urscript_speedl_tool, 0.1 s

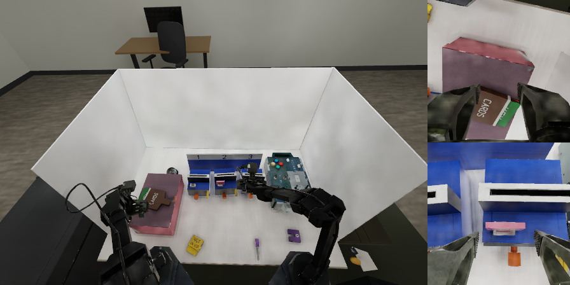R 170 886 535, 4 79 61, 100 -1 -6, 63. L -361 783 314, -1 100 9, -99 1 -15, 50. Camera 1010, -2 72 69, 100 3 0

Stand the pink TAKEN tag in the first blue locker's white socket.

speedl(in_tool([-0.003, -0.009, 0.046, 0.00, 0.00, 0.00]), a=5) # right
rq_move(12) # right
speedl(in_tool([0.000, 0.000, 0.000, 0.00, 0.00, 0.00]), a=5) # left
rq_move(65) # left
